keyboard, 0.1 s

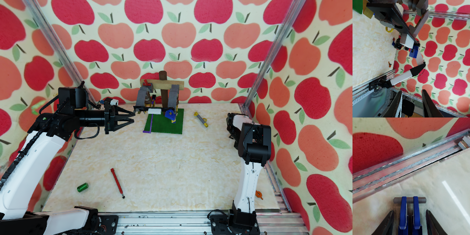R 413 772 413, 63 72 -30, -44 0 -90, 45. L -172 418 353, 90 33 28, 27 -94 21, 29. Camera 798, 0 76 65, 100 0 0

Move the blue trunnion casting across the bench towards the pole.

L> x1
